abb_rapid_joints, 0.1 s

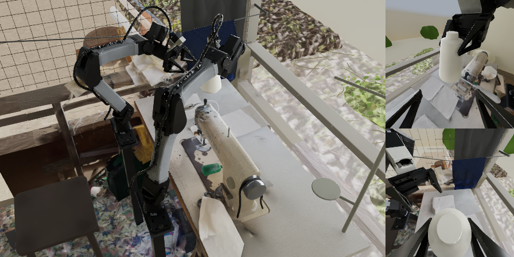R joints 26 109 122 -58 -50 -38, 357 86 368, 8 89 -45, 100 -8 1, 61. L joints 20 61 56 -29 68 29, 294 170 327, 61 -77 -21, -78 -63 4, 93. Camera -159 -1008 1100, 28 69 -66, 93 -37 0
T_ROB_R: MoveAbsJ [25.8,108.8,121.8,-57.8,-49.7,-37.6], vmax, fine, tool0;
T_ROB_R: g_MoveTo 61.2;
T_ROB_L: MoveAbsJ [19.7,61.3,56.3,-28.6,68.0,29.0], vmax, fine, tool0;
T_ROB_L: g_MoveTo 93.2;

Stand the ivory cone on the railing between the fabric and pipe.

T_ROB_R: MoveAbsJ [26.6,109.4,123.1,-59.6,-54.5,-39.1], vmax, fine, tool0;
T_ROB_R: g_MoveTo 51.2;
T_ROB_L: MoveAbsJ [19.4,60.9,55.5,-25.9,70.5,28.5], vmax, fine, tool0;
